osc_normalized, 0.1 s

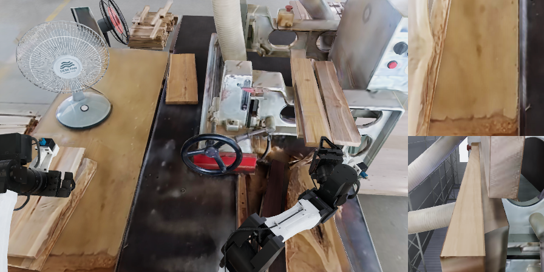R 472 -547 328, 100 0 1, 1 2 -100, 67. L 279 224 325, 50 2 -87, 1 -100 -2, 95. Camera -157 -225 1019, 68 5 -73, 7 -100 0

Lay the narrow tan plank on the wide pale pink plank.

[0.020, -0.001, 0.001, 0.000, 0.000, 0.000, -0.41, 0.000, 0.000, 0.000, 0.000, 0.000, 0.000, -1.00]
